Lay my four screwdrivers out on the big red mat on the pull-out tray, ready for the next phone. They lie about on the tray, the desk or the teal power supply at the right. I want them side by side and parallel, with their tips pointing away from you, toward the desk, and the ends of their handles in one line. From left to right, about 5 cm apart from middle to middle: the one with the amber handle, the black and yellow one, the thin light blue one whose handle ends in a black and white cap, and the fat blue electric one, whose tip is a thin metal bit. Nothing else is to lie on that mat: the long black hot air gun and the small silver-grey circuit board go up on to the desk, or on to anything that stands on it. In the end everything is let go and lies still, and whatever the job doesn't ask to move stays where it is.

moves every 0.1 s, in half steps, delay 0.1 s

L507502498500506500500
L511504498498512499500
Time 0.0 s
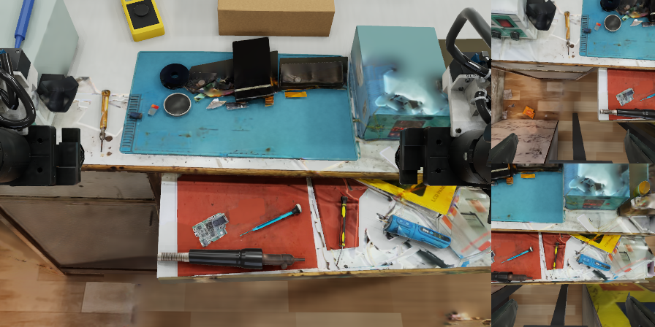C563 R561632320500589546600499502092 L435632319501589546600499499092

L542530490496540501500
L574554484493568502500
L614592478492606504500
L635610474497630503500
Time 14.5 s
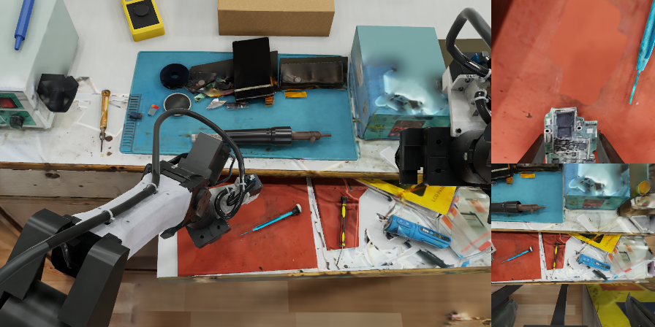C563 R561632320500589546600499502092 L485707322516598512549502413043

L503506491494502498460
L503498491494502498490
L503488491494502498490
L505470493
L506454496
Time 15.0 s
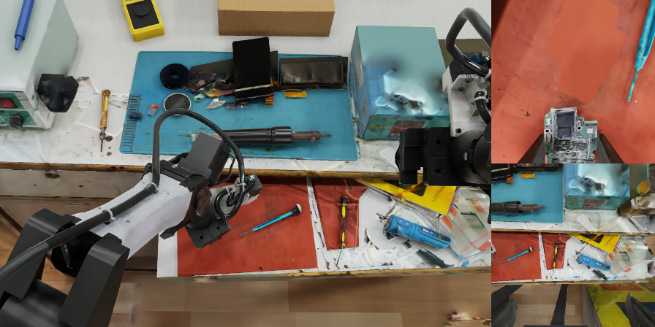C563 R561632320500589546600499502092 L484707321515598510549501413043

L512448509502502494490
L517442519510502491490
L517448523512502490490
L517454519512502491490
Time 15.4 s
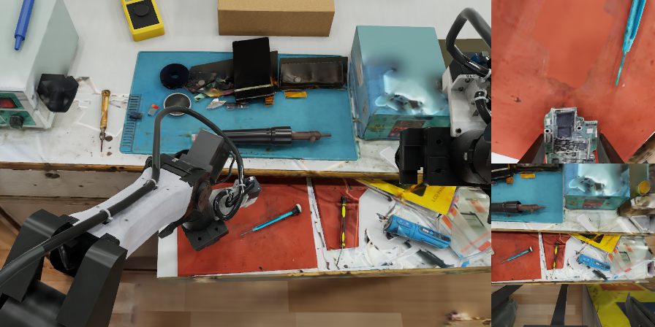C563 R561632320500589546600499502092 L483705319514599505549497413043

L515460518512502491490
L515460518512502491490
L515462518512502491490
L515462518512500491490
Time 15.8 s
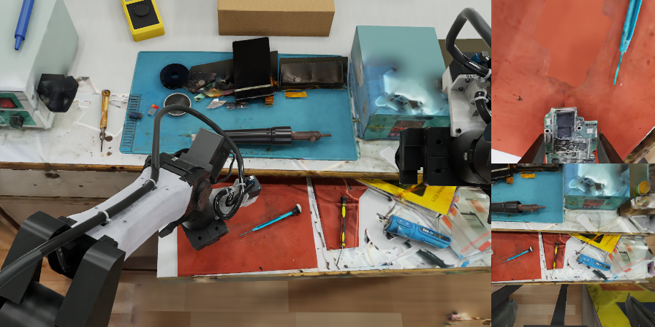C563 R561632320500589546600499502092 L483704319514599505549498413043

L512468515509500493490
L508482507504500495490
L504494501
hold
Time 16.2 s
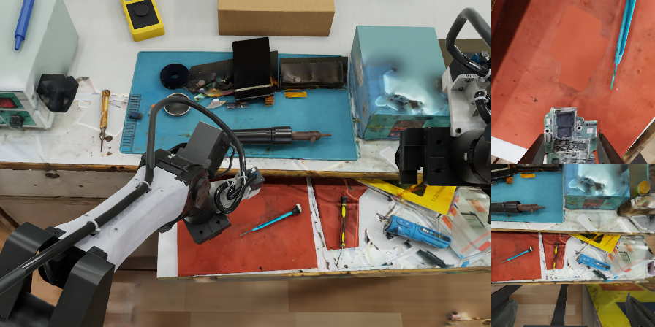C563 R561632320500589546600499502092 L485700321517598509549500413043

hold
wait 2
R496506501500494500500 L495492507
R493510502500488500500 L491486512
R472538507498460499500 L470456542
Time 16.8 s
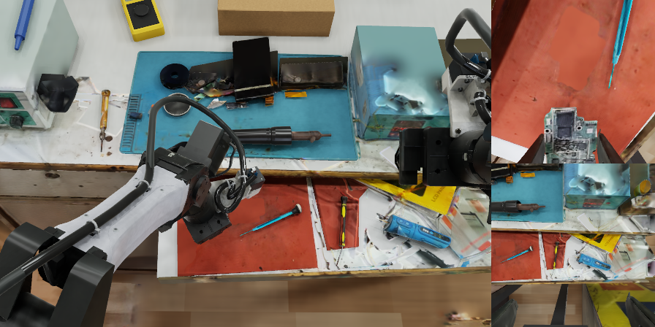C563 R561634320500590545600499503092 L485698321517598509549499413043

R450562514496432501500 L449432569
R424596515494394500500 L424420611
R405614521494368498500 L411432627502506501490
R392632522492348497490 L403472633499508502490
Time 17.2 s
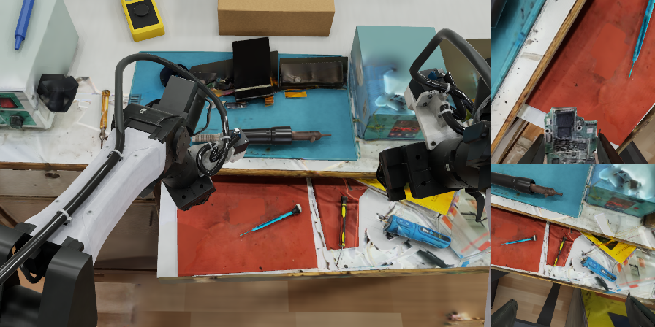C563 R555645322487592538594499534092 L477684333518598510552500414043

R388636521495340496490 L402502635497510501490
R391636520501338498471 L415534612496512501490
R393634519503336497475 L428554593496512501490
R400628517505344498468 L454568556496512501490
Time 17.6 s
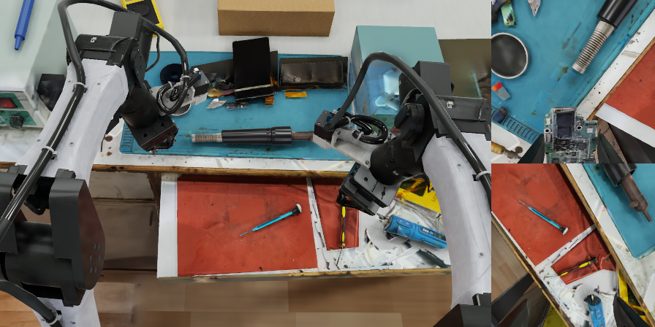C563 R537673327469595508534504594059 L460681357517598511551501414043

R407622515507350498479 L472578530496508501490
R431590513508382501485 L485570512496506499490
R451560516513408500494 L490566498494504500490
R475520523516444502500 L488560485487502500490
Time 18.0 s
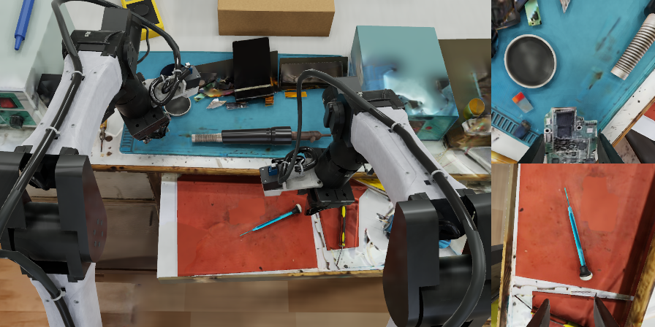C563 R525691326471594485476508597034 L458686363518597514549504413043

R485500522514466503500 L488554485487502500490
R493492521510482502500 L488548487487502500490
R493494519508488501500 L488548487489500500490
R492494516506492500500 L488546487489500500490
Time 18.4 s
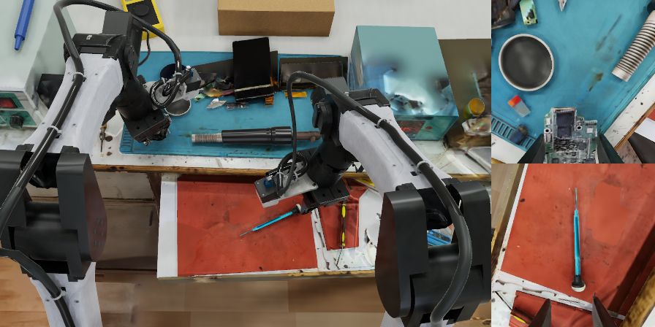C563 R524693327472595485460503591033 L459687362518597513548503412043

R493496514504494501500 L488546487489500500490
R494496511 L490536488489500500524
R496498505 L494522494494500500524
R497498503 L499492497498500499520
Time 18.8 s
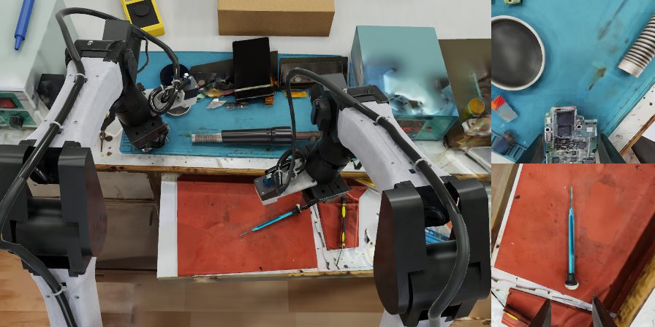C563 R523692329473595486457501590033 L457693361518598509548499412066

L501470498
L500454500
L500438513506500500500
L490432516514484497500
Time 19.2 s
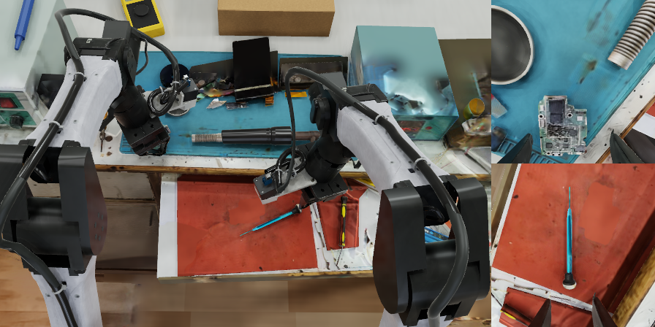C563 R523692329473595486457501590033 L457691359518598505548496412066

L479432511517470493500
L455424501527438489500
L438412495538412484500
L427418484546390485487
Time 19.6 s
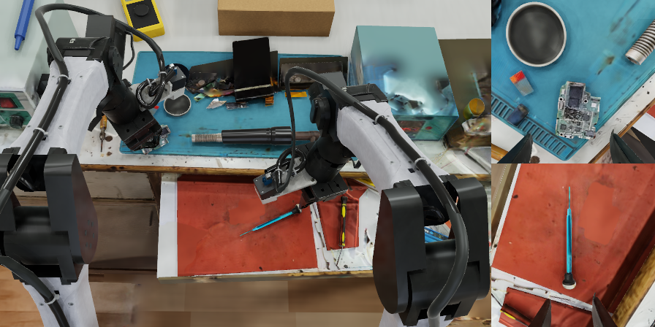C563 R523692330473595486457501590033 L451685361518596522566504425066

L421438478546378485487
L423464472538382488477
L423478472532386493483
L435480479524412498489
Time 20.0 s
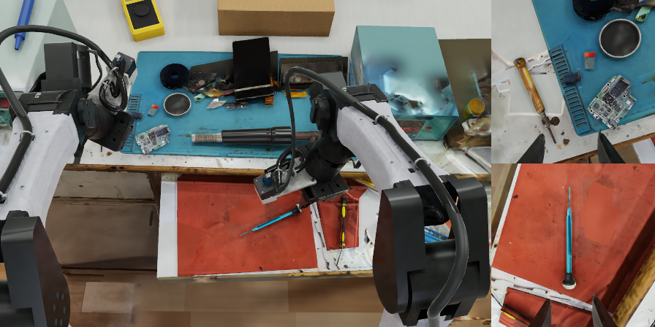C563 R523692329473595486457501590033 L440680359504585552595512473037

L449476483516434502500
L467470492513458505500
L480468497511474504500
L487466500509484503500
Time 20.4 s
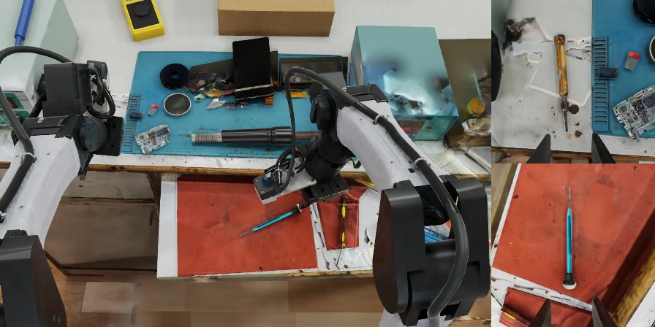C563 R523692329473595486457501590033 L435681357492584554599512496034

L491466501509488503500
L493464502509492503500
L495464502509492505500
L495470502509494505500
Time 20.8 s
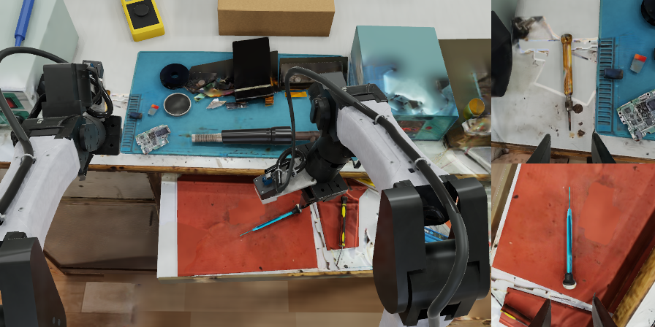C563 R523692329473595486457501590033 L434680356490583555599513500034

L497480501505496504500
L501492503
L504496501
hold
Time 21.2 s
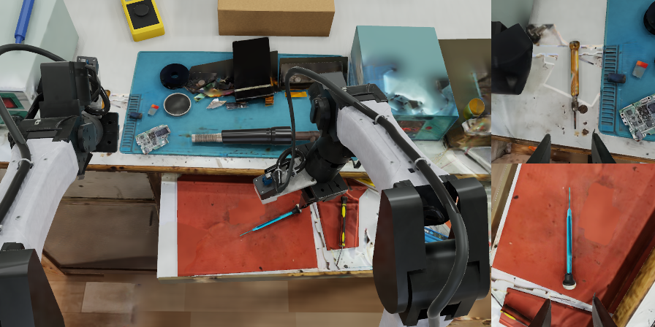C563 R523692329472595486457501590033 L433677356486581556599515503034

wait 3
R495504496501500498500 L498498510
R490506492504500495500 L498498516503500499500
R475528480504500489500 L493514544507500498500
R467550467506502483500 L488534568511502500500
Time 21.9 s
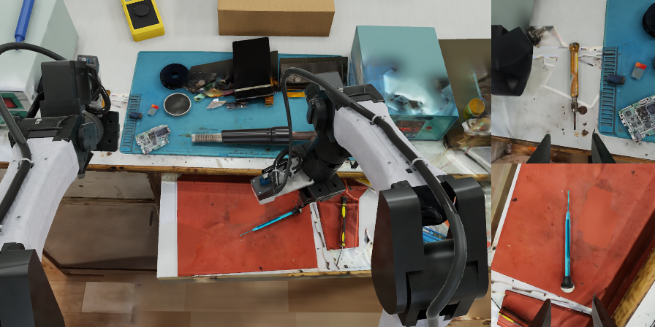C563 R521693330472595487456499590033 L433676358486580558599515503034

R476560460503504480500 L485576571507502498500
R491556465502506482500 L488612555499502497500
R507540481503508486500 L490606528494502498500
R516532485502508488500 L493596502490502498500
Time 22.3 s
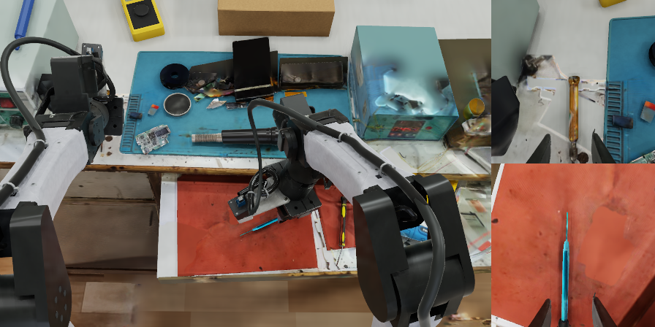C563 R514702326478597489455500589033 L432683370486574566599515504034

R517526487502506490500 L493574489490502498500
R516524486499504491500 L494564487490502498500
R513518488498502493500 L492558487488502498500
R514516486498502493500 L492554487488502498500
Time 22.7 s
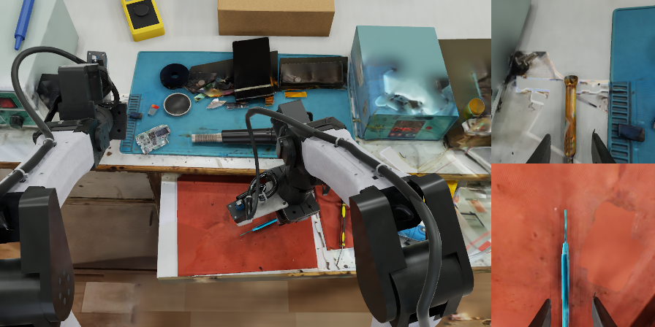C563 R514705326479597491456499590033 L432688371486574566599515504034

R514516486498502493500 L494550487488502498500
R514516486498502493500 L494548487490502498500
R514514486498502493500 L494546487490502498500
R514514486496502492500 L492546487488502498500
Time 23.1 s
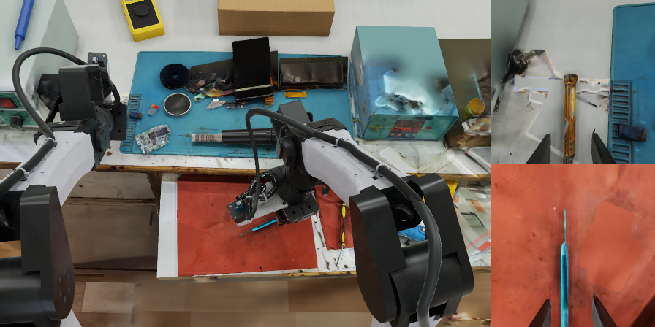C563 R515706326479597491457499590033 L432689371486574566599515504034

R510508489498502493500 L494540487490502498500
R506504494 L498522493494502498500
R504502495 L501508496
L501506496
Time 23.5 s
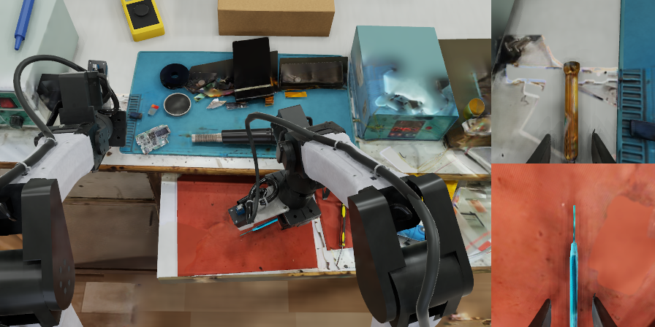C563 R516707325481598490457501590033 L431693370486576563599515504034

L503506497
L503506497
L501506496
L501506496
L501506496
R503500497500500500467 L501506496498500499467
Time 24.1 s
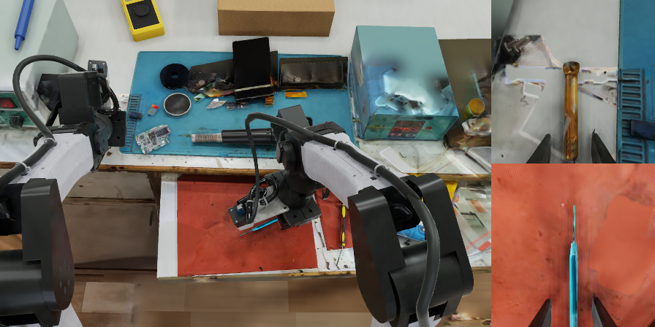C563 R516707325481598490457501590033 L431693370487576563599515503033

R503500497500500500467 L501506496498500499467
R505500493498500499490 L499504497497500501488
R504500495498500499495 L499504497499498502488
R504500495498500499495 L499504497499498502488
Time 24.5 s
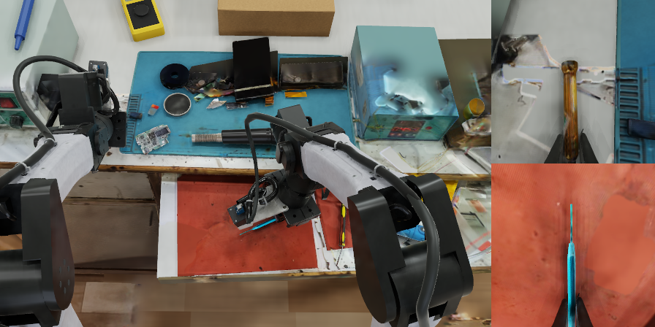C563 R515707325481598491457500590006 L432694370488576563599514503013

R504500495498500499495 L499504497
R504490495 L499494497
R503482497 L499486497
R501464503 L501468498
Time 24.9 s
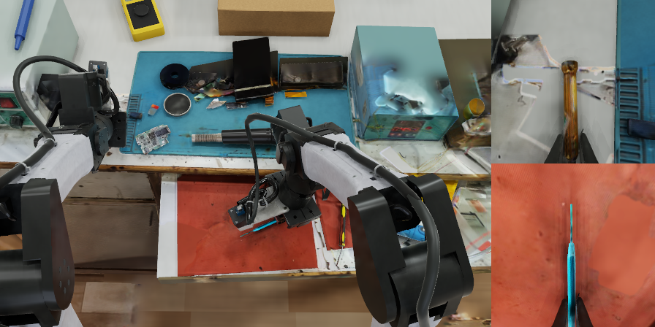C563 R517707323483598488457504590006 L432694370488576563599514503013

R495448515508500503495 L499450502
R490442528513500505495 L499444504
R486440539516500508495 L498438510506500500490
R484450543516500508495 L499440515510500502490
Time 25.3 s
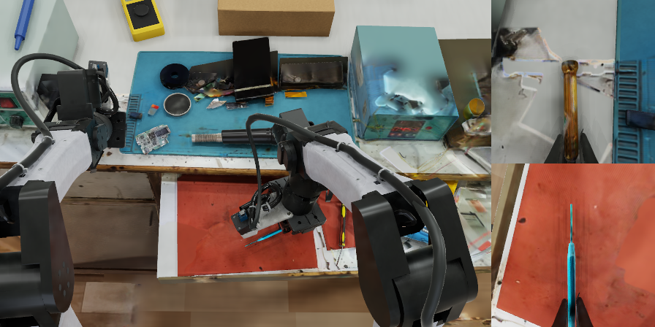C563 R518704319485597483457509590006 L432693368488580559599514502013

R483460541516500508495 L498442518512500502490
R484466539516500508495 L498444518514500503490
R484466539516500508495 L498444518514500503490
R484466539516500508495 L498444518514500503490
R484468539516500508495 L498444518514500503490
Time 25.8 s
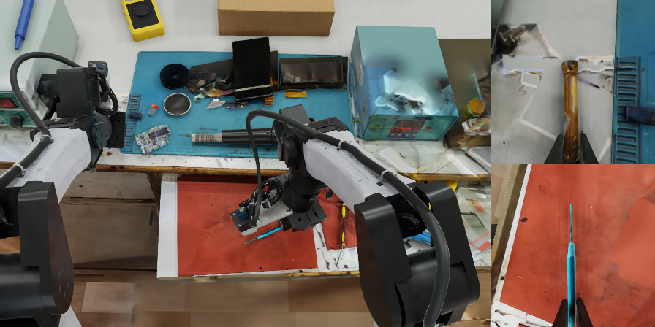C563 R518702320485598484457508590006 L432693367488581558599514502013

R487472531512500507495 L497446520514500503490
R491484518507500505495 L496450522515500501490
R495494507 L498462516510498502490
L499482508
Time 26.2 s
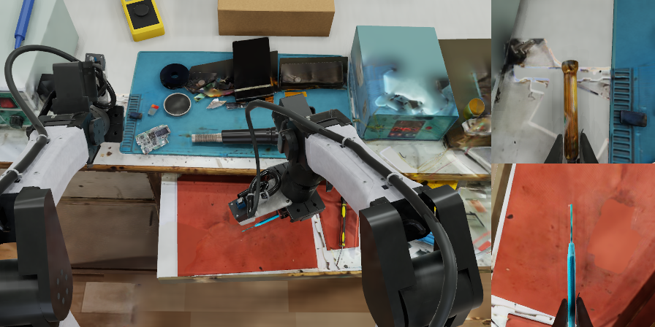C563 R516698324483598490457502590006 L432687369488578562599514502013

L499496504
hold
hold
hold
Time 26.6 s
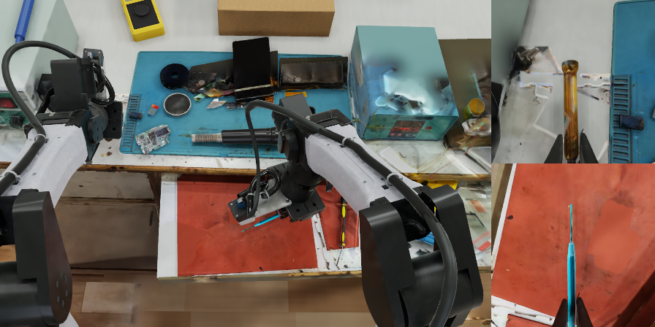C563 R516698324482598490457502590006 L431686370487577562599515503013

hold
hold
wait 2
R498500499500506500495
R498500499500510500495
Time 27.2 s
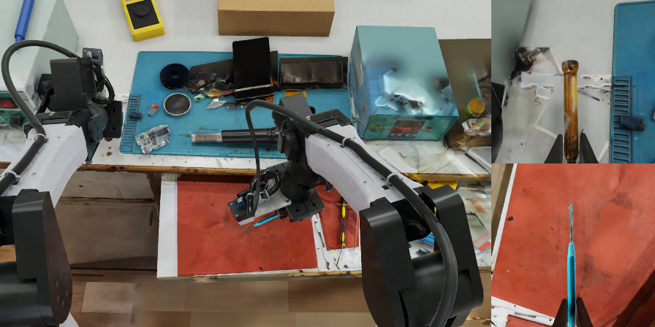C563 R516698324482598490457501590006 L431686370487577562599515503013

R494500494499540502495
R490504488497570501495
R485508471490608503495
R481514459486632503495
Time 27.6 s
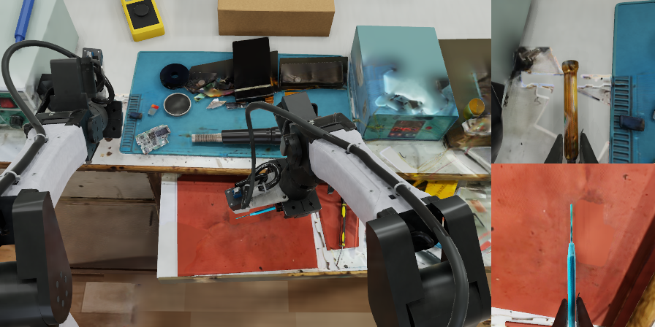C563 R514696327478597502483494598006 L431686370487577562599515503013

R478516454483652505495
R482518455483662505495
R489522460484670503495
R497526463487674502495
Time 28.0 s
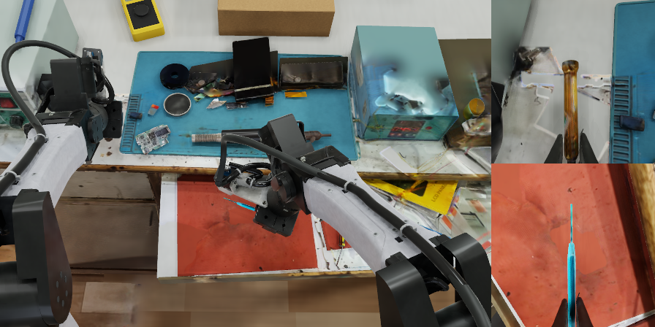C563 R507695322477596516551498586006 L431686370487577562599515503013

R503538469490670498495
R508546473492664497495
R516554480496634494495
R522562487498604493495
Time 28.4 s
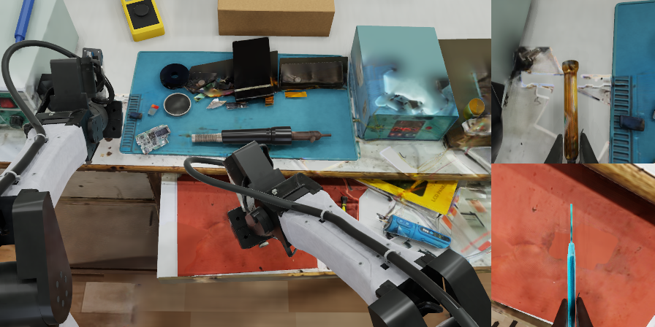C563 R503697318486596524593504538006 L431686370487577562599515503013

R530564487496566488495
R531560484495540485495
R529546485495522485495
R526540486495512485495
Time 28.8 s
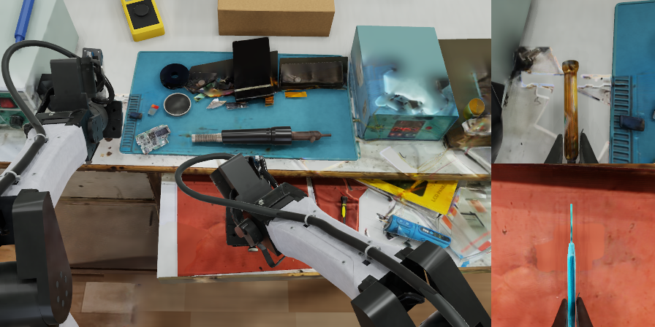C563 R503701319493596528600506506006 L431686370487577562599515503013

R524536485495508485495
R524536485495506485495
R524536485495504485495 L506498494500506500490
R524536485495502483495 L510494489500512500490
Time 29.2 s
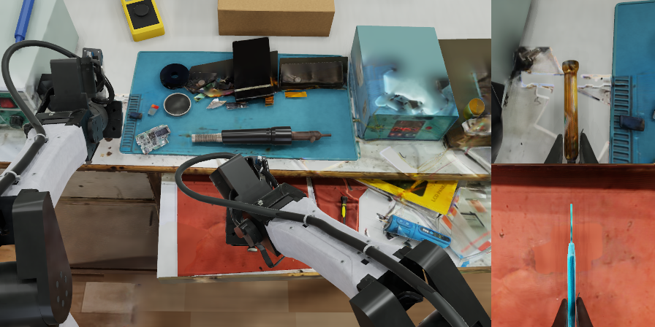C563 R504702319494596528600506503006 L431686370487577562599515503013

R522530487497502486495 L538484465500542500490
R513516492499502491495 L565472438500572500490
R507506498499502496516 L601474405501612498490
R502502501501500498516 L621480391503638497490
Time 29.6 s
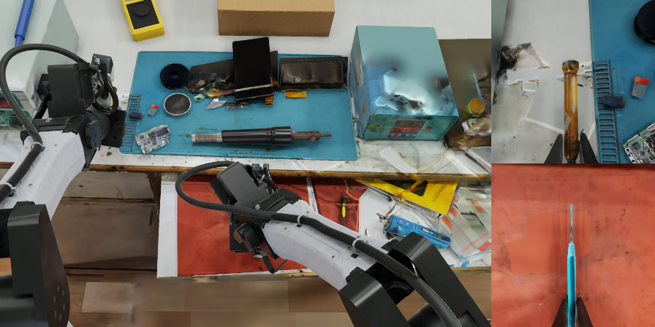C563 R506706317500597526600499501009 L438683362502579561597514478013

R500484500500500500511 L640512378505658498490
R498468499 L650532374508668495490
R497452501 L652550368512672491490
R489432513506500506500 L651556370517674487490
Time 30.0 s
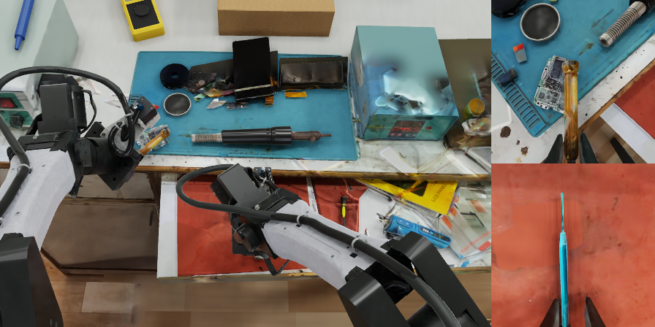C563 R509706314504597522600496501020 L454687345539583541563508423013

R501424520511500510500 L642570379518664485490
R519426518513502511500 L628568393521650484490
R567434503514506509500 L591556431523612483490
R612446492511510506500 L563548455521580482490
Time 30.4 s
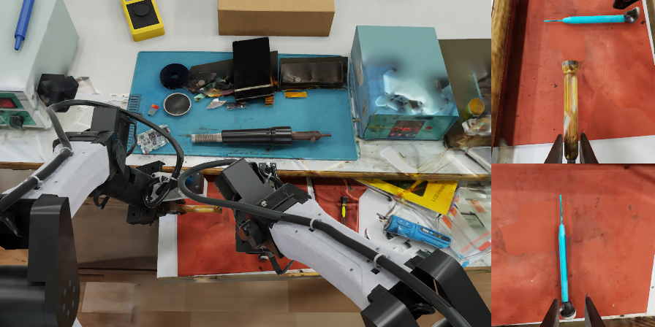C563 R511699314503597524600497500020 L474700326558581497489504401013

R643466475508510503509 L535534474514546484490
R648480468506506502509 L522522487509526486490
R619488471503500503511 L519510490505514487490
R590492475502494505507 L517504489502508488490
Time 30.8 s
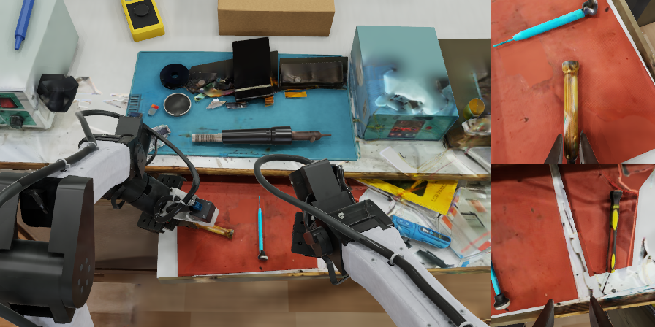C563 R535694311507596529599497486030 L478705323558580488466511407013

R544494484502488505500 L517502489500506489490
R517494489500486506500 L516502486498504489490
R498492495502488507500 L516502486498504489516
R497492497502492507500 L516502486498504489516
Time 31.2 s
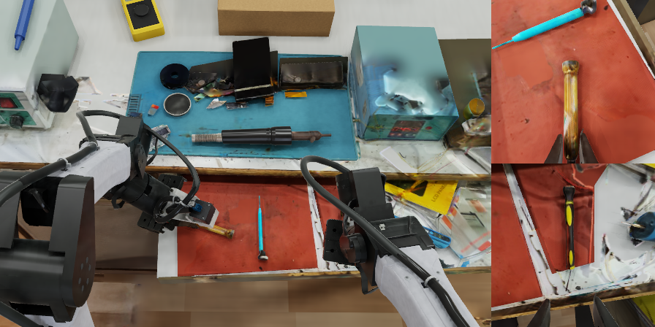C563 R545694309507595529599496487035 L478705323559580488464512407014

R495492496502494507500 L513486488497504490512
R497494497502494507500 L509472486496502494500
R497494497502496507500 L505460491
R497492497502496507500 L504448501
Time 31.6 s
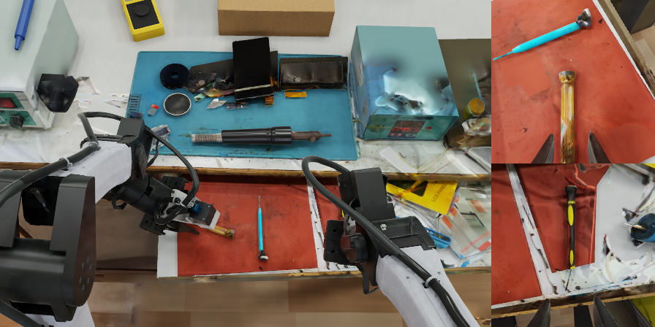C563 R545694309506595529599497489035 L480704321562577485463511408028

R494494498502496505500 L505446510508482501500
R496496499 L508450513511466504500
L515454499502428511500
L519460483489398513500
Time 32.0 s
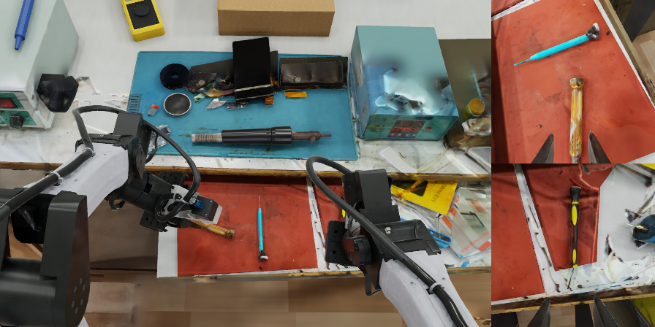C563 R544693309503595530600499490035 L481698323563578495471517406028

L517460476476368515500
L509464480467346514500
L502476484463330514500
L495480490465318515500
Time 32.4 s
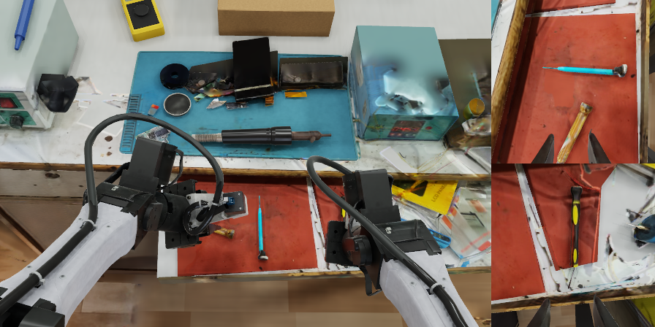C563 R544693309503595530600500491035 L489691319554581522517515403028

L489484496468306512500
L485484499474296512500
L490474511482288508508
L499470521492284505508
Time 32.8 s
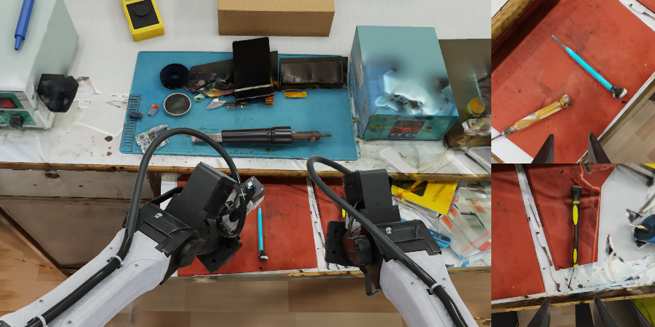C563 R544693309503595530600500491035 L492691312522593531578502438032

L502476518495282502507
L508476513498280499500
L512476513506300496500
L514476514511318493500
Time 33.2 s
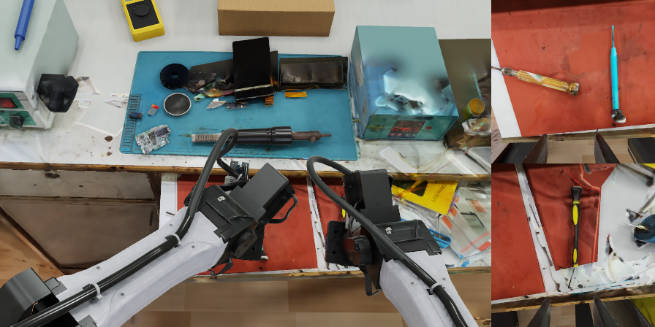C563 R544693309503595530600500491035 L494691311495597526600506498038

L511480517517360493500
L503484520521402495500
L495486519520442499500
L491486518516468502500
